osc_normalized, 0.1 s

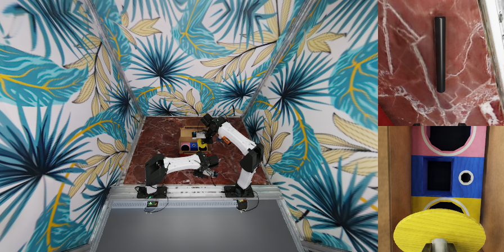R 293 -53 200, -1 31 -95, 100 2 -1, 13. L 115 -25 96, 6 -2 -100, -94 35 -7, 30. Camera -105 62 890, 63 -2 -78, -1 -100 2

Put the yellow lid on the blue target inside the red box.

[0.002, -0.002, -0.046, -0.074, -0.003, -0.002, 0.86, 0.000, 0.000, 0.000, 0.000, 0.000, 0.000, 0.35]
